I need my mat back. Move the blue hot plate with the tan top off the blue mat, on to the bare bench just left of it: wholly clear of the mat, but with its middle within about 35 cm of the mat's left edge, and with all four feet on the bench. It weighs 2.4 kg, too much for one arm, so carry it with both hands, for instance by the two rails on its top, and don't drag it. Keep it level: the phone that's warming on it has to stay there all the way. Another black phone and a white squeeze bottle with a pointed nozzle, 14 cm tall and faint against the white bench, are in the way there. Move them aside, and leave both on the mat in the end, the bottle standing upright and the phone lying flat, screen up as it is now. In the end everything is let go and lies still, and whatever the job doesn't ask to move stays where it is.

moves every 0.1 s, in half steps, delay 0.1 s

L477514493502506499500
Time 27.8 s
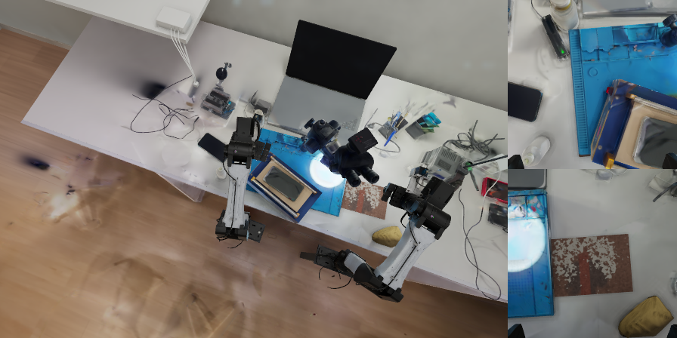C573 R634731297512589543594503467095 L501732342517590540593499464095

L454528484502512499500
L427544472505518496500
L420546464511528496500
L421550461517534494493
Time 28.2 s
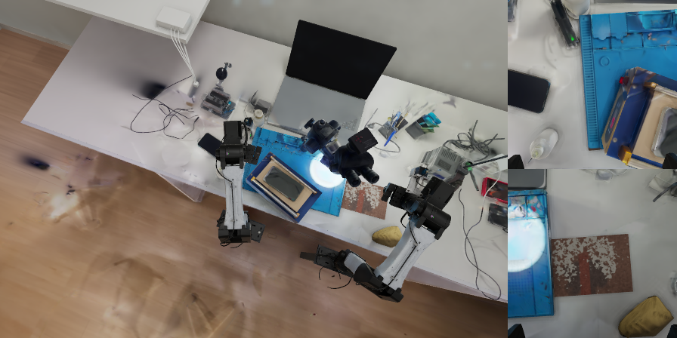C573 R634731297512589543594503467095 L490738339516591538594498466095

L430552462521538493493
L436554467525540492491
L440554467527540491494
L443554469530538490492
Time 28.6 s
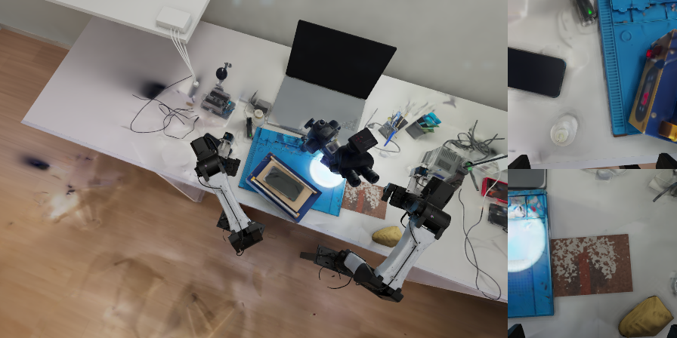C573 R634731297512589543594503467095 L472751331523588541591496459083

L445556468532538489495
L448560471533534487494
L452558470535532486500
L468554481534528488500
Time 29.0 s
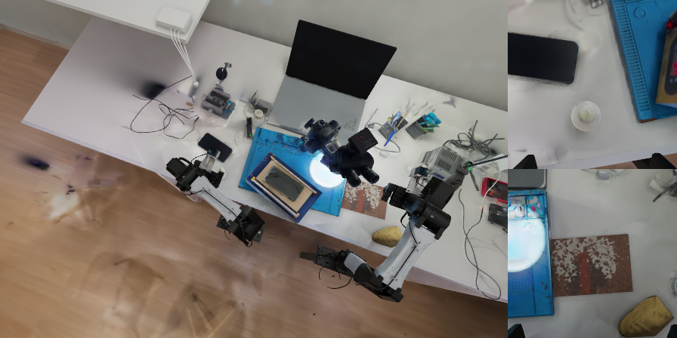C573 R634731297512589543594503467095 L458763324531582548587495451075

L484550491533524491500
L507550508527518493500
L517548520521512495500
L515528520515506495500
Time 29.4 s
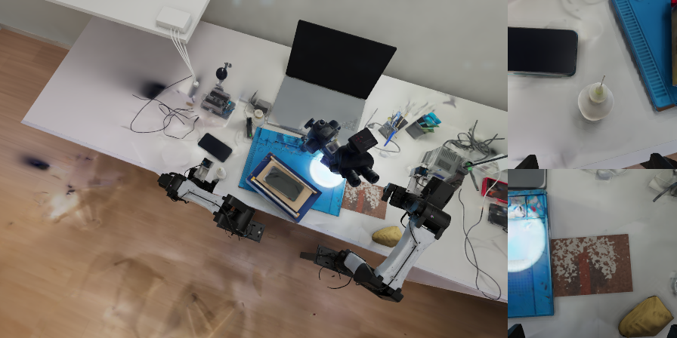C573 R634731297512589543594503467095 L456774322537577552583497444075

L510508516513504496500
L509494514511502494500
L515492508509502490500
L519492506507502489500
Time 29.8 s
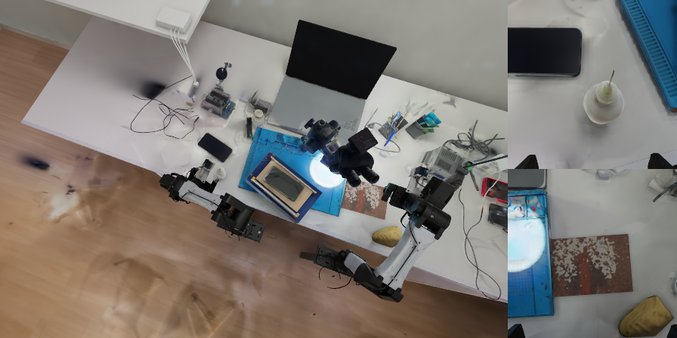C573 R634731297512589543594503467095 L454776324535577554582502443075

L520492504506502487500
L520492502504502488500
L517494501501500489500
L514496497499500492500
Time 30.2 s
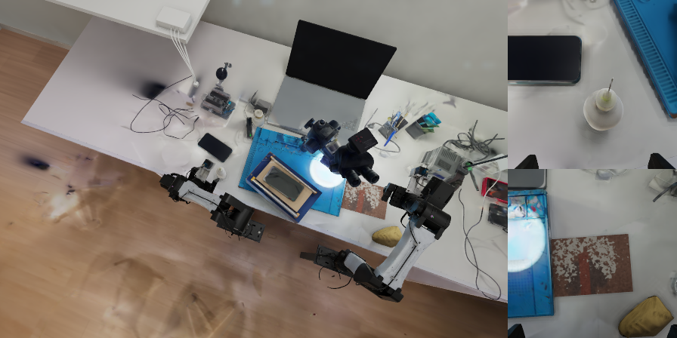C573 R634731297512589543594503467095 L456775324538574556582501443075

L508498497
L504500499
hold
hold
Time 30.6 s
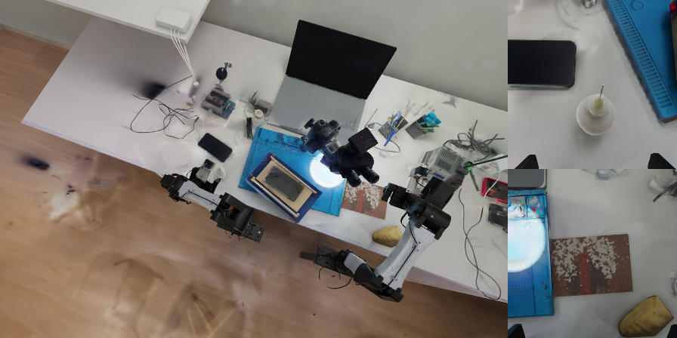C573 R634731297512589543594503467095 L457775324540573556582499443075

hold
L498520513501498504500
L498540526503494508500
L506556538503494508500
L505558547505494509500
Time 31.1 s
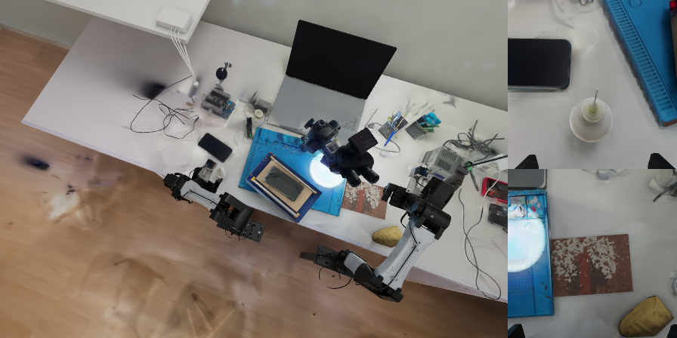C573 R634731297512589543594503467095 L461781326542573554581496442075

L503546547506494511495
L500538544507494508495
L499528536504494507489
L499522528504496505491
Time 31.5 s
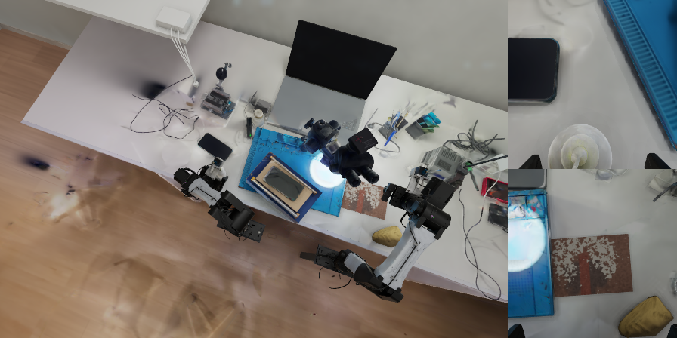C573 R634731297512589543594503467095 L465788330542573554581496442067

L494512521504496505495
L488506515504496505500
L485500511504496505500
L486500509504498505500
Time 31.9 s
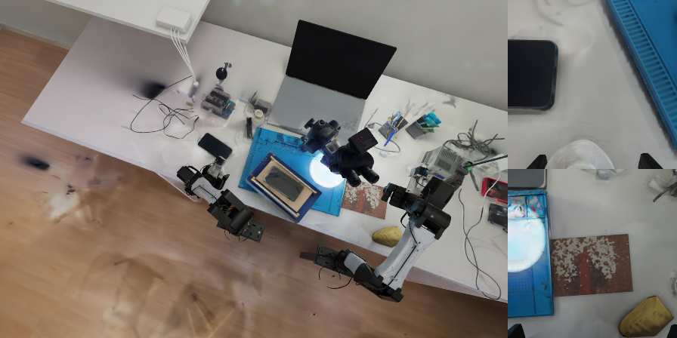C573 R634731297512589543594503467095 L466790332542573554581496442062

L488500508504498505500
L488498508504498505500
L490498508
L493498504
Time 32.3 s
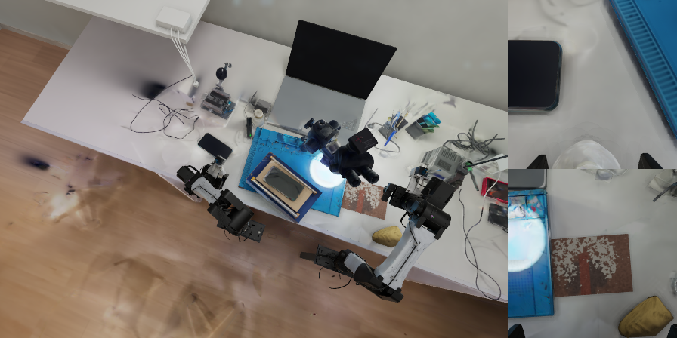C573 R634731297512589543594503467095 L465790333541573555582498442062

L494498502
hold
hold
hold
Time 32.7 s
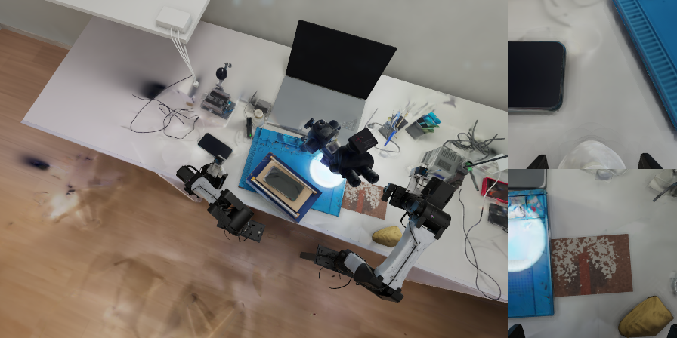C573 R634731297512589543594503467095 L465790333540573555582499442062

L500500500500500500495
L500500500500500500495
L500500500500500500492
L500500500500500500492
L498500501500500500492
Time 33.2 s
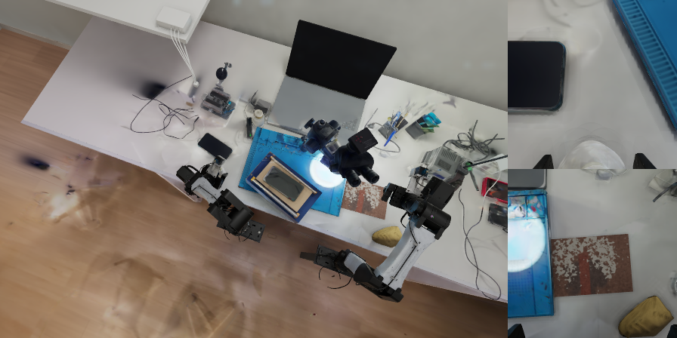C573 R634731297512589543594503467095 L465790333540573555582499442052

L500500500500500500492
L500500500500500500492
L500500500500500500492
L500500500500500500492
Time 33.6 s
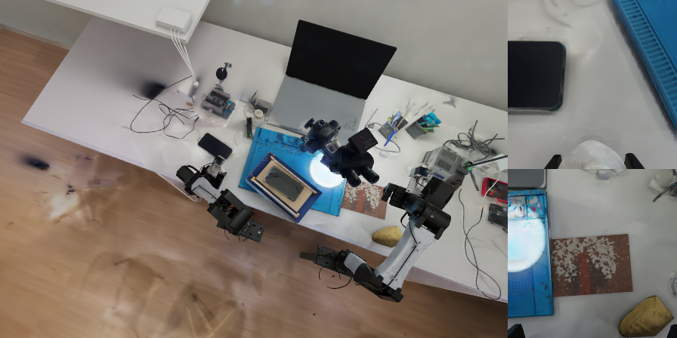C573 R634731297512589543594503467095 L465790333540573555582499442042

L500500500500500500492
L500500500500500500495
L500500500500500500495
L503482501500502500506
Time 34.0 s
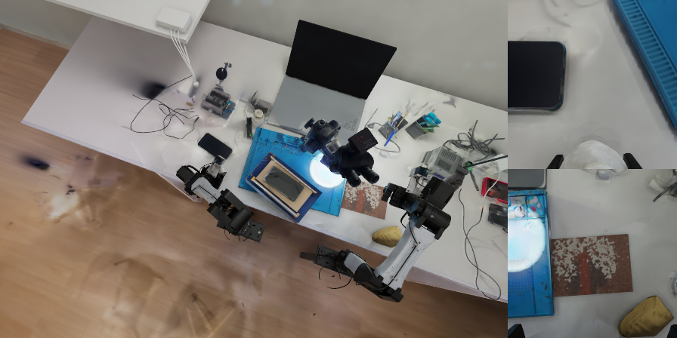C573 R634731297512589543594503467095 L465790333540573555582499442040

L506464504
L518456517501514502500
L533452529503526503500
L562462547503544501500
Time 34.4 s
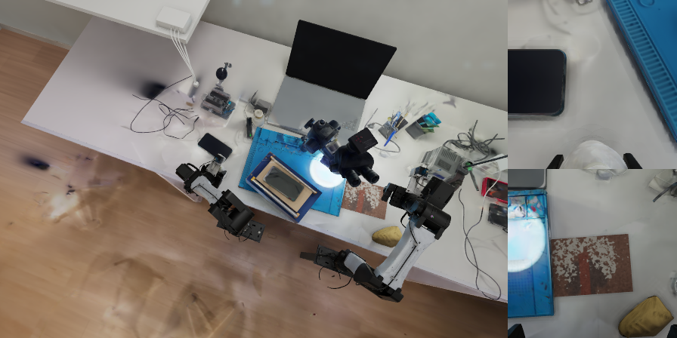C573 R634731297512589543594503467095 L466785336543573553578500438040

L582472555500556500500
L597482562499564498500
L600482565500566500500
L603484567502564499500
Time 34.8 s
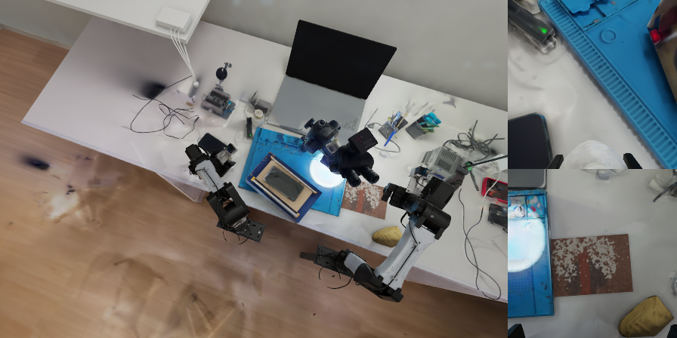C573 R634731297512589543594503467095 L481782347557573537554500416040

L605484566502564499500
L605490560501560497500
L603492554499556498500
L592498541499546496500
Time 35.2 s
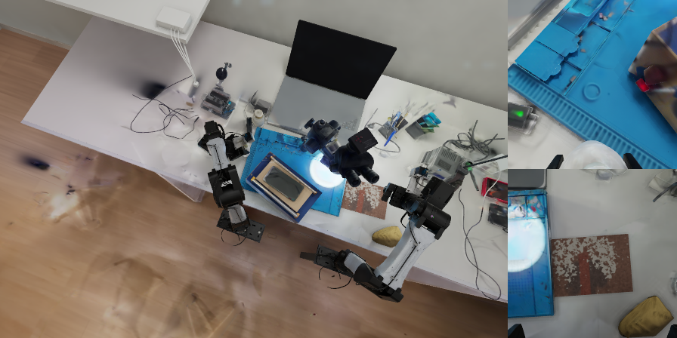C573 R634731297512589543594503467095 L496781359565573519526502403040

L582502529499538496500
L560512509499526496500
L546518499497516497500
L532520494497508497500
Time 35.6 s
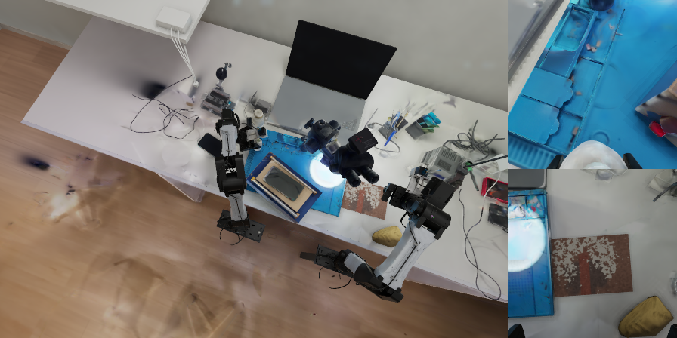C573 R634731297512589543594503467095 L509782365568573505505502400040

L525522494
L517520494
L511514494
L506506498
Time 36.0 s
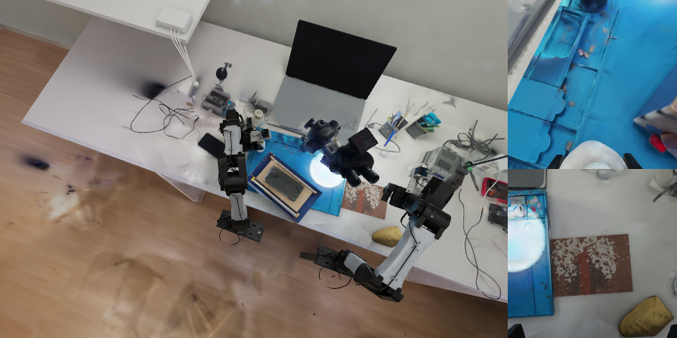C573 R634731297512589543594503467095 L512784364568573504504503400040

L505506496
L505506496
L504506494
L504504494
